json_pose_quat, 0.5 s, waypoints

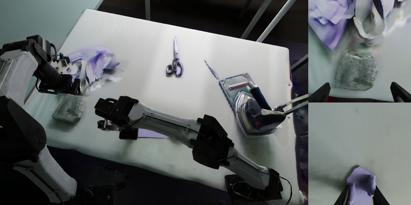R 236 134 15, -1 4 -100, 99 -14 -1, 37. L 400 379 92, -1 0 -100, -16 -99 1, 94. Camera 68 54 701, 39 -3 -92, -9 -100 0
{"right": {"position": [0.236, 0.134, 0.015], "rotation": [0.016, -0.755, -0.655, -0.009], "gripper": 0.037}, "left": {"position": [0.400, 0.379, 0.092], "rotation": [0.002, 0.997, -0.081, -0.006], "gripper": 0.094}}

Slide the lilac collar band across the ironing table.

{"right": {"position": [0.235, 0.122, 0.059], "rotation": [0.068, -0.752, -0.652, -0.072], "gripper": 0.026}, "left": {"position": [0.399, 0.379, 0.092], "rotation": [0.002, 0.997, -0.081, -0.002]}}
